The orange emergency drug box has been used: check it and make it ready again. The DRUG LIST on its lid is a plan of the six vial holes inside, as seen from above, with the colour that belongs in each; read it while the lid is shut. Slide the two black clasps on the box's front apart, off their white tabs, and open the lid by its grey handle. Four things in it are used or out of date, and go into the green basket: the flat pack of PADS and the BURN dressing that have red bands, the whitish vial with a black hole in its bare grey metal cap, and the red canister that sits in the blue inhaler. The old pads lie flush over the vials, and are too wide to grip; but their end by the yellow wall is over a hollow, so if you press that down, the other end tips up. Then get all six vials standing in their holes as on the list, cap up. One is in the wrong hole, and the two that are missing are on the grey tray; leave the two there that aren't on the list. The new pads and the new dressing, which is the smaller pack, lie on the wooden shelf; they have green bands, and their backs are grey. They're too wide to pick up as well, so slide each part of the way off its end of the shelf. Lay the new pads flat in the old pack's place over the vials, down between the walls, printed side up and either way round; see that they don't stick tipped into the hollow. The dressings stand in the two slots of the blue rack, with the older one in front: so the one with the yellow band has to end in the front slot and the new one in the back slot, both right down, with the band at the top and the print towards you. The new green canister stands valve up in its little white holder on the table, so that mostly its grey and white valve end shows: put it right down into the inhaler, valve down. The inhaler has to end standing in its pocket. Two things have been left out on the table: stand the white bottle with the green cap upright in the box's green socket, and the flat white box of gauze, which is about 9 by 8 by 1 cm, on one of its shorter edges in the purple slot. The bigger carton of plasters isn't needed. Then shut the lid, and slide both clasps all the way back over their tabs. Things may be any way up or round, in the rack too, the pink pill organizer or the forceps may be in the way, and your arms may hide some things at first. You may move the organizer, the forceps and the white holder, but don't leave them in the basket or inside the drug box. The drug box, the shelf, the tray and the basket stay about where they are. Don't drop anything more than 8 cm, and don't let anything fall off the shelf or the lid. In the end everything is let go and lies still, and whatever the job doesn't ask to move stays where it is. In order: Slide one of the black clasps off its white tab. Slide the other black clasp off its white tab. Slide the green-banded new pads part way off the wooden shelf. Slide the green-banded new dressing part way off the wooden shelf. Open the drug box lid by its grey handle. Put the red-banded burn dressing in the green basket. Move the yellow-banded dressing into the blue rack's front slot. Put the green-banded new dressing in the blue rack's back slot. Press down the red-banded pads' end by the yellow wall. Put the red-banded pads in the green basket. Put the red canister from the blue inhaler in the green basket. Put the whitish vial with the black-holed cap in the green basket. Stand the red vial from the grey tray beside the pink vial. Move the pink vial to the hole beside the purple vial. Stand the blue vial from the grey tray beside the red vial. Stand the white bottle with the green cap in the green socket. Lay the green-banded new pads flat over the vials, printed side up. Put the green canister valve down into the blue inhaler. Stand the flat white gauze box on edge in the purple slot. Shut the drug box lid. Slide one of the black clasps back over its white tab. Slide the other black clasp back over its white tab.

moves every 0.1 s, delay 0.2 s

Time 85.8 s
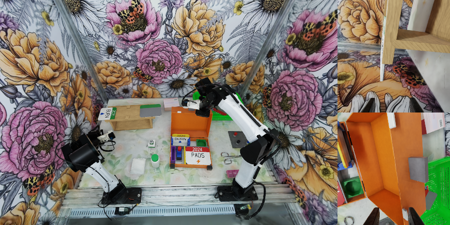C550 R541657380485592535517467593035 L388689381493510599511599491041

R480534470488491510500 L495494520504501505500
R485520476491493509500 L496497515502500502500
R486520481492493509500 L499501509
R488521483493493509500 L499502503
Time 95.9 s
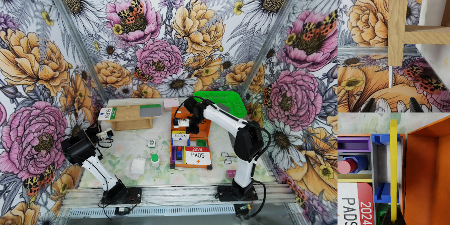C550 R529686368475597500504501600005 L385687387495503600503600497041

R500492500
R500492500
R500493500
R500493500
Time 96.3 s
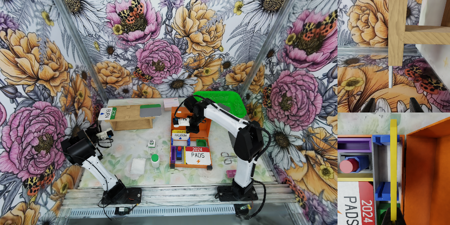C550 R529685368475597500504501600005 L385687387495503600503600497041

R500494500
R500495500
R500496500
R500496500
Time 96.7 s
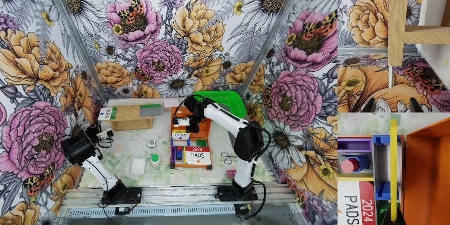C550 R529685368475597500504501600005 L385687387495503600503600497041

R500496500
R499497500
hold
hold
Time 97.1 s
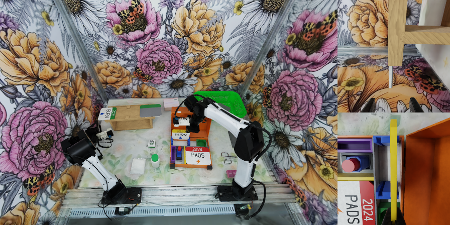C550 R529684368474597501504500600005 L385687387495503600503600497041

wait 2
R501491499
R502481497499500499496
R501473496
R501471494500500500496
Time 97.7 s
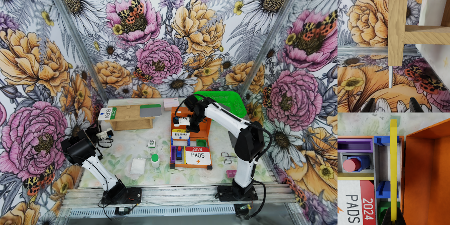C550 R529681368474597501504500600005 L385687387495503600503600497041

R503483485501500500496
R505495477500500500496
R504500475501500501496
R502503480
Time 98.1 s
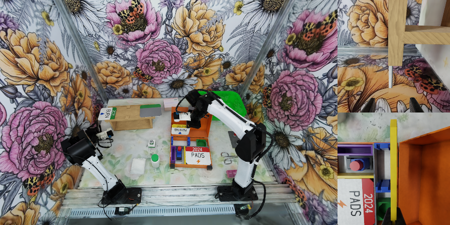C550 R529672367471596505503495600005 L385687387495503600503600497041

R500509490
R499514495
R499518496498502499496
R499518496
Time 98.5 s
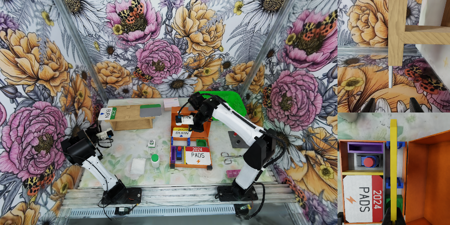C550 R530671362470595507502494600005 L385687387495503600503600497041

R499516496
R499513496
R499511497
R499509498
